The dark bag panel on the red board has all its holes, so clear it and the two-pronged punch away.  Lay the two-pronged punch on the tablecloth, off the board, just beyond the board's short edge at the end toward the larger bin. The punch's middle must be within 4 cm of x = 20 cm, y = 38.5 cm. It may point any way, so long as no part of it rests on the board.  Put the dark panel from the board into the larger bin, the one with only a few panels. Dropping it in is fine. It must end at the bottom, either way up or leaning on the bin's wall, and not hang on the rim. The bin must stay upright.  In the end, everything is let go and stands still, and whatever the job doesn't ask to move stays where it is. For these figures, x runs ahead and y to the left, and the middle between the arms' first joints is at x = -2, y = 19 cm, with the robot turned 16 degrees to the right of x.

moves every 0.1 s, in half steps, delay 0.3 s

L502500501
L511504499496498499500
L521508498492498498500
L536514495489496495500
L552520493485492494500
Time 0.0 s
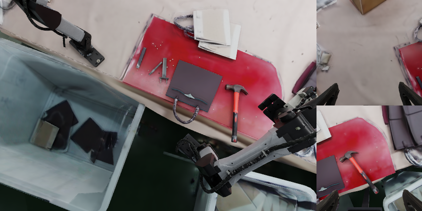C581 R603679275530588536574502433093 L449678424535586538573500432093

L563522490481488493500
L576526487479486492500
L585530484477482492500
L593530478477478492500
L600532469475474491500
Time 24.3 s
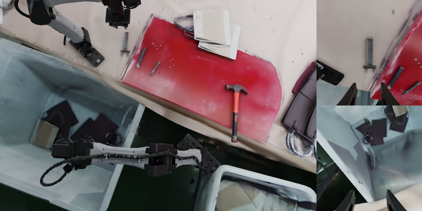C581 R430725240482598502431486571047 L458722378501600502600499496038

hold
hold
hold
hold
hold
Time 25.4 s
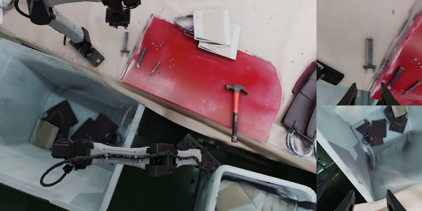C581 R430724239482598501431487571047 L458722378501600502600499496038

done
